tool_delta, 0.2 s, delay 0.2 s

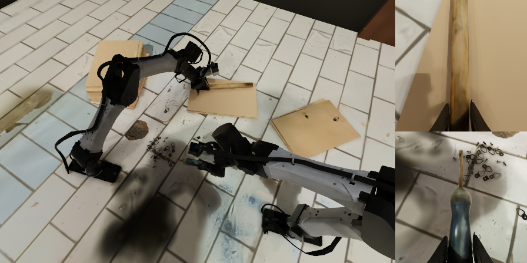R 24 630 203, -63 77 10, 17 1 98, 28. L 57 693 618, 64 77 7, 10 1 -100, 23. Camera 721, 1 88 47, 100 -2 0

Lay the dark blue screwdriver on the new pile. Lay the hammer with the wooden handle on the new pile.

R496631492503505495493 L491499505498501498529
